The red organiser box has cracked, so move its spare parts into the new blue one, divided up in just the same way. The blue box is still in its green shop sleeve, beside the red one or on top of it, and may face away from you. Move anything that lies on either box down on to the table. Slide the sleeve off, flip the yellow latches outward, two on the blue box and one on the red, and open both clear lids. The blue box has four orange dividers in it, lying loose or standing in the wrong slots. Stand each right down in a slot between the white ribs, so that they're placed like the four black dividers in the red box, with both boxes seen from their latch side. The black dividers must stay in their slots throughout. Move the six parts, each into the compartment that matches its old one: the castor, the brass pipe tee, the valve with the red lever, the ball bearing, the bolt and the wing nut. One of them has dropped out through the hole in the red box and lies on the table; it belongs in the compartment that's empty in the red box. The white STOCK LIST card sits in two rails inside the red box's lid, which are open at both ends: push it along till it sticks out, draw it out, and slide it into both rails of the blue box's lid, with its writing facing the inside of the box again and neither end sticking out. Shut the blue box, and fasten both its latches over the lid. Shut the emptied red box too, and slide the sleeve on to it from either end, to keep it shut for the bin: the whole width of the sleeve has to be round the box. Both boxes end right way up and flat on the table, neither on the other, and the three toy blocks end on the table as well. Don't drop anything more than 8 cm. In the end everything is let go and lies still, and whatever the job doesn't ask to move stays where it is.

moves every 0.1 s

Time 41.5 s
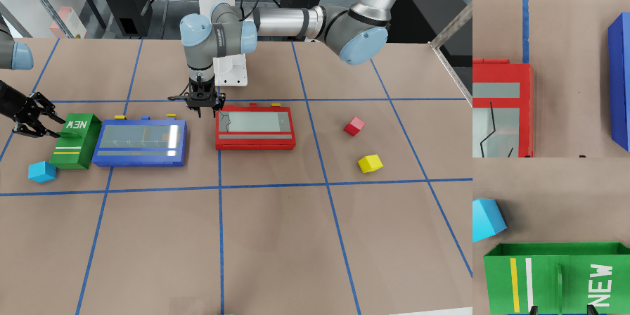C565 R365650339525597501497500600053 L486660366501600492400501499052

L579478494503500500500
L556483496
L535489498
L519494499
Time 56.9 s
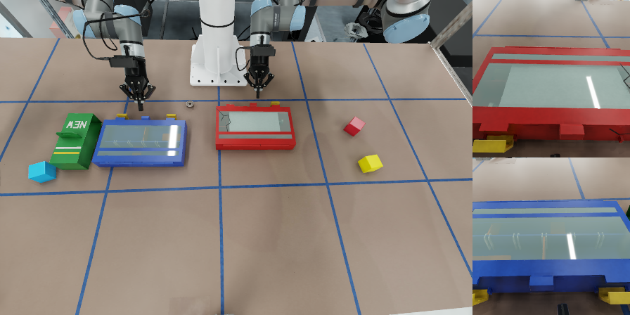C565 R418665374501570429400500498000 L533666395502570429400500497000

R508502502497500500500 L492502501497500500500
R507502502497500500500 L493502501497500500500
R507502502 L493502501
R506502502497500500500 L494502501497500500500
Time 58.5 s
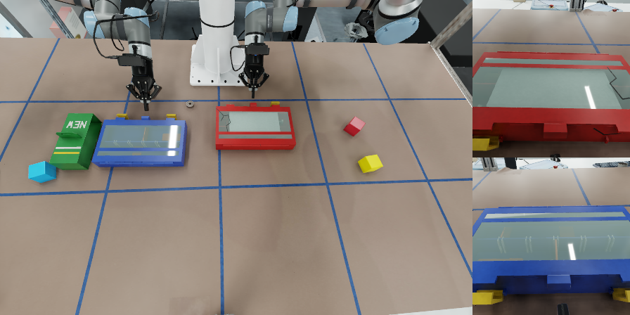C565 R423666374501565424400500498000 L528666396502565424400500497000

R501502502 L498501501
R501502501
R501502501
hold
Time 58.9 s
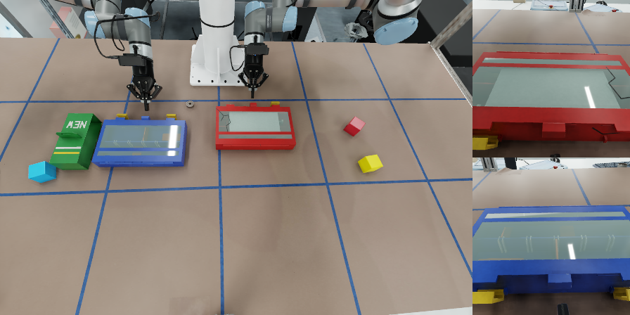C565 R423666375501565424400500498000 L528666396502565424400500497000

hold
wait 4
R500503495 L501504495
R500507491499499500500 L501508491
R500511486 L501512487
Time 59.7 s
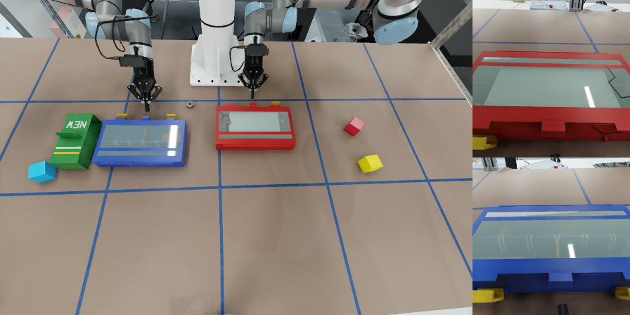C565 R423667374502565424400500498000 L528667395502565424400500497000

R500513484 L501513484
R500514482 L501514482
R500515481 L501515481
R500515481 L501516481
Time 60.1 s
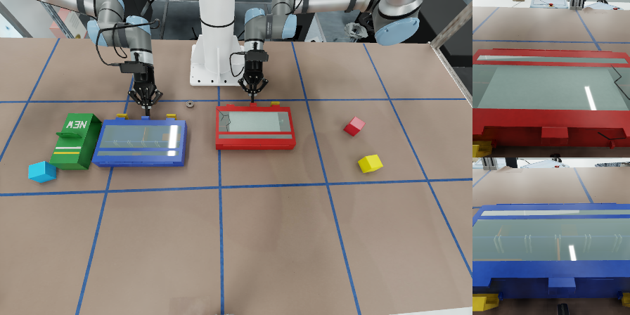C565 R423670370502564423400500497000 L528670391502565424400500497000

R500516480 L501516480
R500513484 L500513484
R500504489 L500504488
R500496493501500500500 L500496493
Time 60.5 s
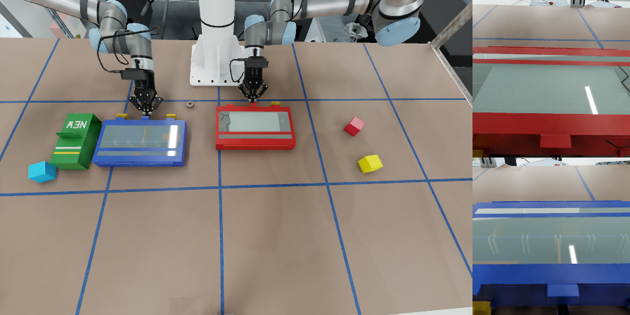C565 R423673366502564423400500497000 L528673388502565424400500497000

R500487496503500500500 L500488496502500500500
R501481498505500500500 L500482498504500500500
R500477499506500500500 L500478499505500500500
R499476499507500500500 L501476499506500500500
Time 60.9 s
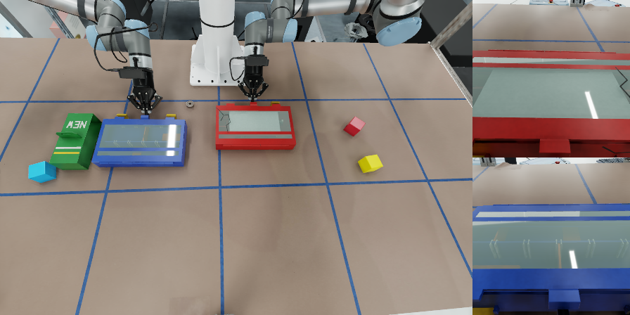C565 R424670366502567426400500497000 L528670387502567426400500497000

R499477499506500500500 L501477498506499500500
R499477498506500500500 L501476497506499500500
R499476497506500500500 L501476496506499500500
R499476496507500500500 L501475496507500500500
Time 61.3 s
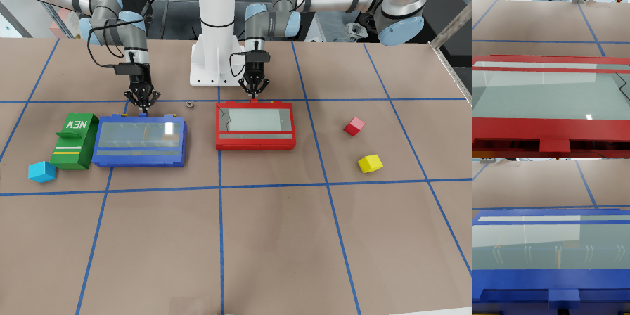C565 R424664366502571429400500497000 L528665387502571429400500497000

R499475496507500500500 L501475495507500500500
R499474496507500500500 L501474495507500500500
R499477496506500500500 L501477495506500500500
R499477495506500500500 L501477494506500500500
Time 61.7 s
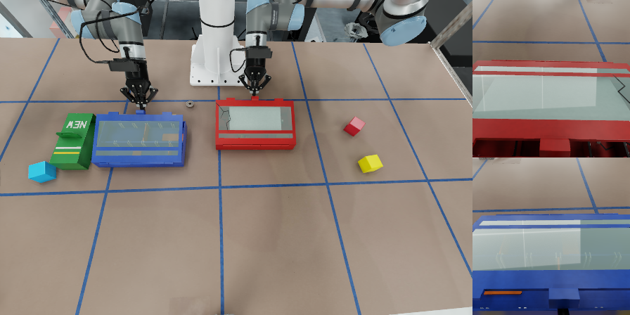C565 R424659365502575433400500497000 L528659386502575434400500497000

R500477494506500500500 L501477493506500500500
R500477493507500500500 L500477492507500500500
R500476492507500500500 L500476492507500501500
R499476492507500500500 L500475491507500501500
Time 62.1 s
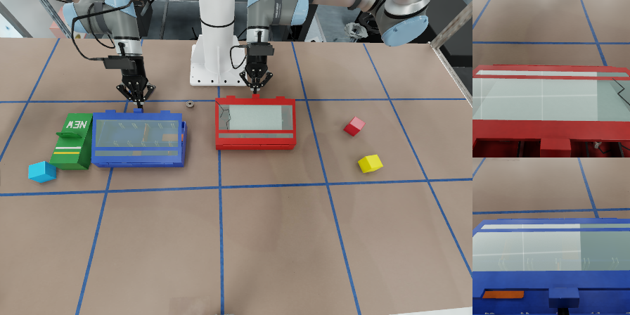C565 R424654363502578438400500497000 L528654385502578438400501497000

R499478493506500500500 L500478492506500501500
R500478492506500500500 L500478491506500500500
R500478491507500500500 L500478490506500500500
R500478489507500500500 L500478489507500500500
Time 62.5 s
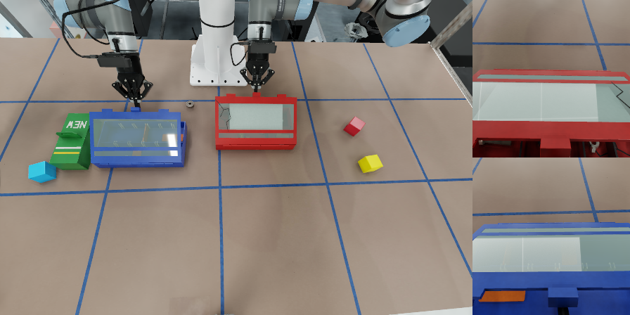C565 R423649362502582442400500497000 L528649383502582442400500497000

R501477488507500500500 L500477488507500500500
R501476488507500500500 L500477488507500501500
R501479489506500500500 L501479489506500501500
R501479489507500500500 L501479488506500501500
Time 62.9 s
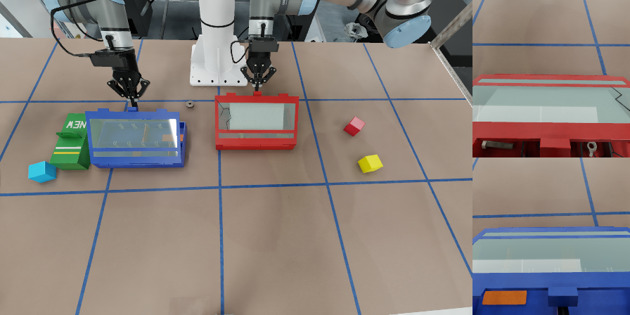C565 R423644359502585447400500497000 L528644381502585447400500497000

R501480488507500500500 L501480487507500500500
R501479487508500500500 L501479486507500500500
R501479486508500500500 L501479485508500500500
R500479485508500500500 L500479484508500500500
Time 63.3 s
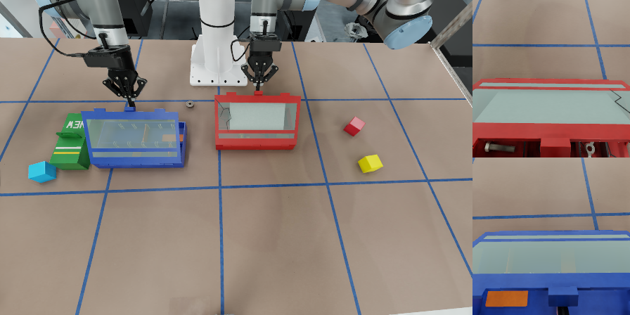C565 R424640356501588453400500497000 L528640378502588452400500497000

R500481487507500500500 L500481486507499501500
R500482486507500500500 L500482485507499501500
R500482485507500500500 L500482484507500501500
R501482484508500500500 L501482483508500501500
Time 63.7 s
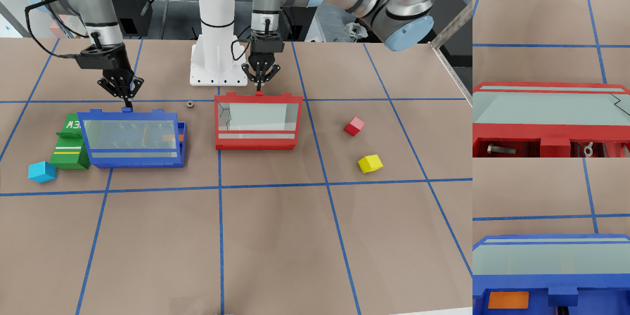C565 R424636353501591458400500497000 L528636374501591458400500497000

R501481483508500500500 L501482482508500500500
R501481482508500500500 L501481482509500500500
R500484484507500500500 L501483484507500500500
R500485483508500500500 L501484483508500500500
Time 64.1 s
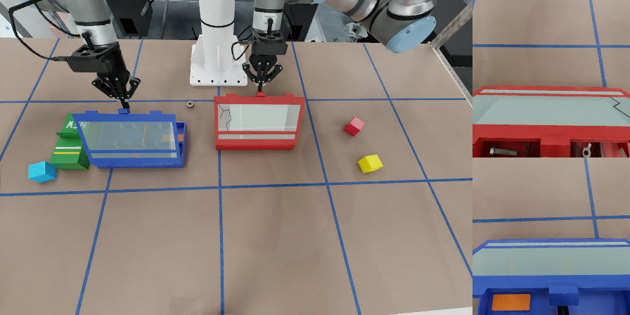C565 R424631349501593464400500497000 L529632371501593464400500497000

R500486482508500500500 L501486482508500500500
R500486481508500500500 L501486481508500500500
R500486480508500500500 L501486480508500500500
R500486480509500500500 L501486479508500500500
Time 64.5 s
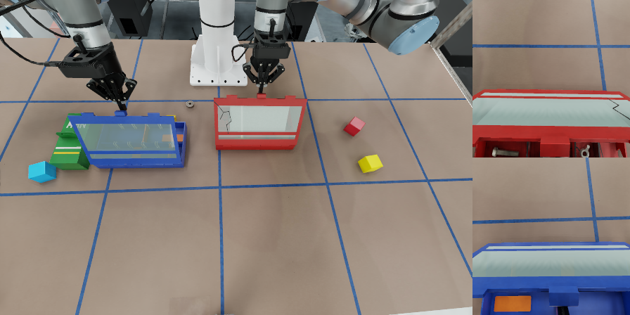C565 R424628345501596471400500497000 L529629366501596471400500497000

R500488482508500500500 L501488481507500500500
R500489481508500500500 L501489481508500501500
R500489480508500500500 L501489480508500501500
R500489479508500500500 L501490479508500501500
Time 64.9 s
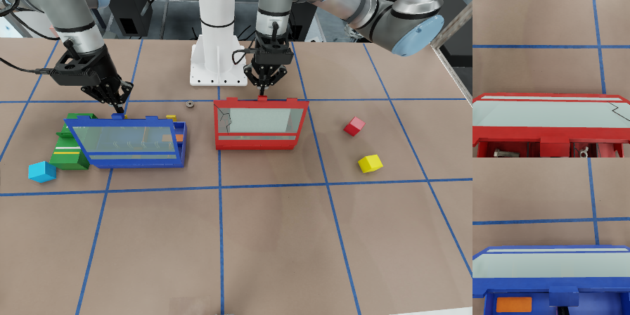C565 R424626340501597477400500497000 L529626362501597477400500497000

R500489478508500500500 L501490477508500500500
R500489478508500500500 L501490477508500500500
R500491480507500500500 L501491479507499500500
R500492480507500501500 L501492479508499500500
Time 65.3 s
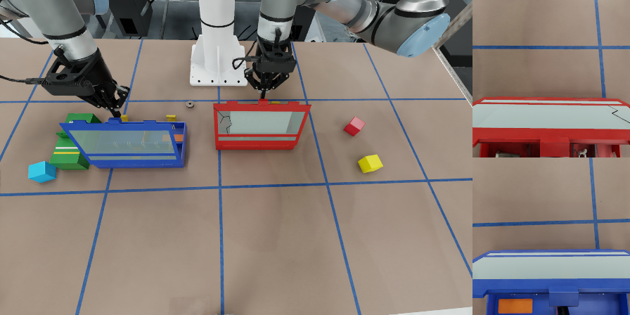C565 R424623335501599484400500497000 L529624357500599484400500497000

R500493479508501501500 L501492479508499500500
R500493478508501501500 L501493478508500500500
R500493477509501500500 L502493477508500500500
R500493476509500500500 L502493476508500500500
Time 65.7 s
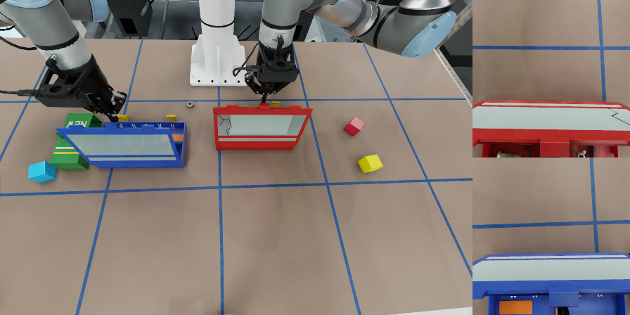C565 R424622330500600490400500497000 L529622352501600490400500497000

R500494479508500500500 L502494478507500500500
R500495479507500500500 L501495478507500500500
R500496478507500500500 L501496478507500500500
R500497477507500500500 L501496477508500501500
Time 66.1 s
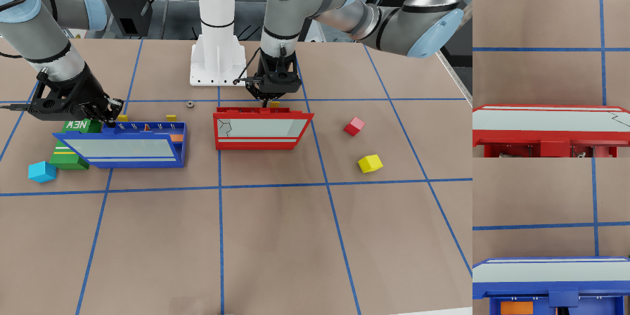C565 R425621325500600497400500497000 L529621347500600496400500497000

R500497476507500500500 L501497476508500501500
R500497476507500500500 L501497475508500501500
R500497479506500500500 L501497478506500500500
R500498479506500500500 L501499478506500500500
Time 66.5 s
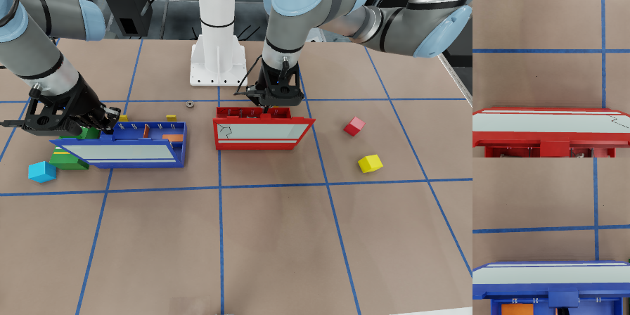C565 R425621320500600503400500497000 L529621342500600503400500497000

R500499479506500500500 L501499478506500500500
R500500478506500500500 L502500477506499500500
R501501476507500500500 L502501476506499500500
R501501476507500500500 L502501475507499500500
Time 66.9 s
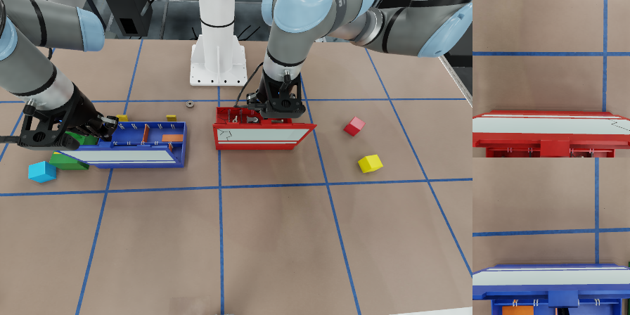C565 R425621315500600508400500497000 L530621336500600508400500497000

R500501480506500500500 L501501479505500500500
R500502480505500500500 L501502479506500500500
R500503479505500500500 L501503479506500500500
R500504478506500500500 L501504478506500500500
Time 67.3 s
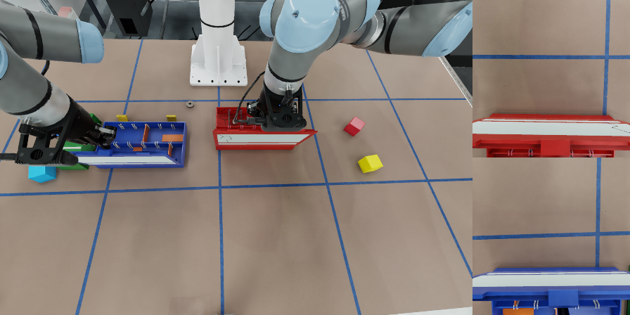C565 R425622310499599513400500497000 L530622332500599513400500497000

R500505477506500500500 L501505477506500500500
R500505476507500500500 L501505476506500501500
R500504480505500500500 L501504480505500501500
R500505481506501500500 L501505480505500501500
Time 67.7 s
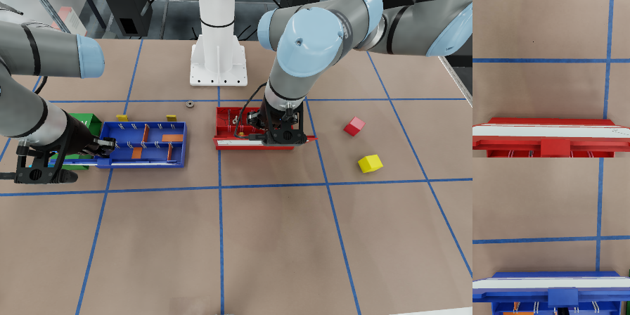C565 R425623305499598518400500497000 L530624327500598518400500497000

R501506481506501500500 L501506480505500500500
R501507480506501500500 L501507479506500500500
R501508478506500500500 L501508478506500500500
R500508478506500500500 L501508477507500500500
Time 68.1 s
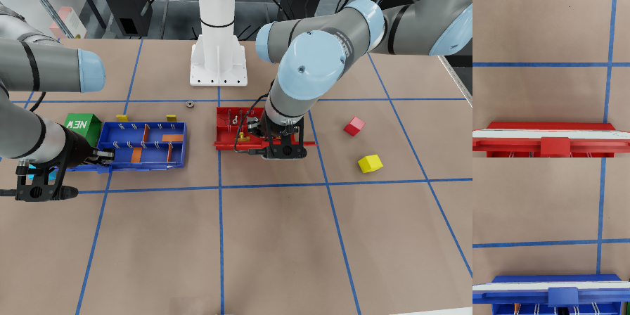C565 R425625300499597523400500497000 L530625322500597522400500497000

R500507481505500500500 L501507481506499500500
R500508482505500500500 L501507481506499500500
R500508483505500500500 L501508482505499500500
R500509483505500500500 L501508483505500500500
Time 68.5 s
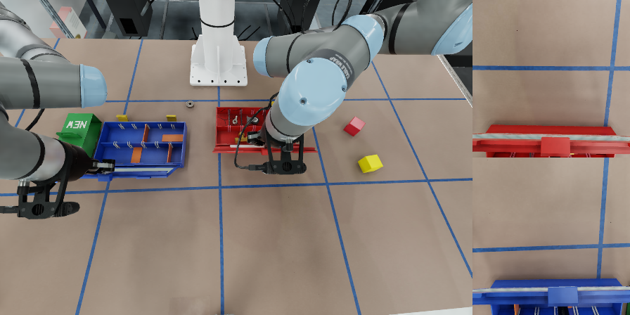C565 R425627296499596527400500497000 L530628318500596527400500497000

R500509484505500500500 L501509483505500501500
R500508485505500500500 L501508484505500501500
R500508486505500500500 L501508485504500501500
R500507487504500500500 L501507487504500500500
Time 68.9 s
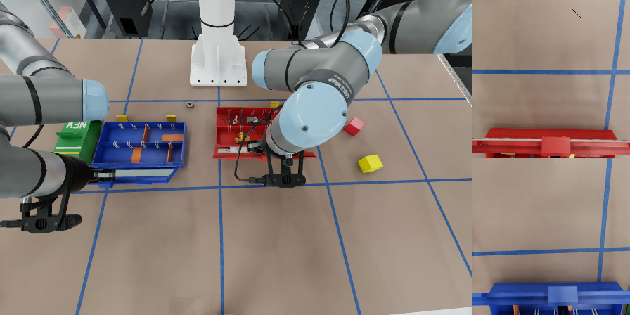C565 R425630292499595531400500497000 L530630314499595531400500497000

R500506489504500500500 L501506488503500500500
R500500496502500500540 L500500496502500500540
R500494503500500500540 L500494503500500500540
R500489510499500499540 L500489509499500500540
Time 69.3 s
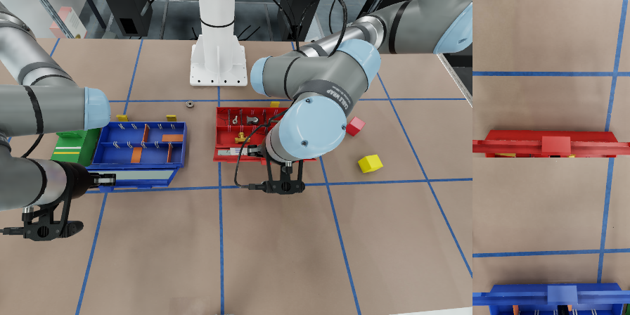C565 R426630291499594533400500497007 L530631313499594533400500497005

R500485514498500499540 L500485514498500500540
R498488513498500500530 L501488513498500500533
R498491509498501500514 L501492510499500500517
R498495506 L500495507
